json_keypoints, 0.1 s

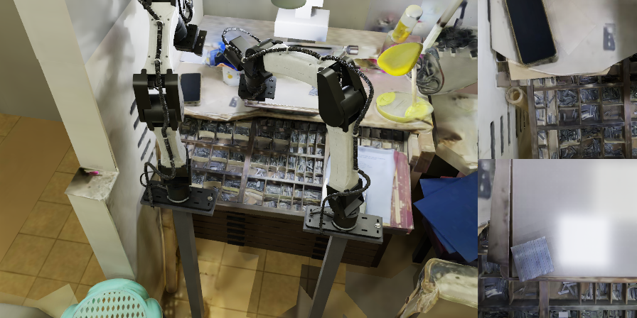R 291 57 159, 48 0 -88, 4 -100 2, 3. L 276 269 307, 48 -1 -88, -3 -100 0, 94. Camera -726 -84 1020, 66 13 -74, 19 -98 0
{"right": {"points": [234.1, 56.5, 264.4, 290.7, 68.2, 158.6, 291.7, 45.0, 159.0]}, "left": {"points": [219.0, 270.5, 412.2, 274.5, 212.2, 306.6, 277.6, 326.1, 306.7]}}

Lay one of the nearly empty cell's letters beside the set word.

{"right": {"points": [240.1, 51.5, 261.6, 301.0, 63.3, 158.4, 302.3, 43.4, 158.8]}, "left": {"points": [218.9, 270.5, 412.3, 274.4, 212.2, 306.6, 277.5, 326.1, 306.8]}}
